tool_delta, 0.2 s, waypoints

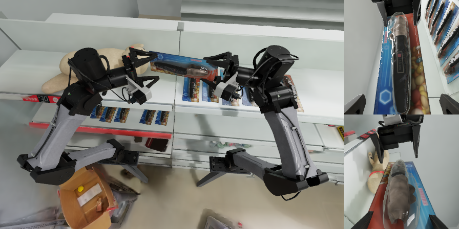R 109 344 372, -97 1 26, 4 -98 17, 61. L -54 345 378, 93 1 36, 0 100 0, 91. Camera 842, 1 86 51, 100 -1 0

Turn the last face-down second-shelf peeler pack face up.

R500500500500499479459 L500500500500500500501
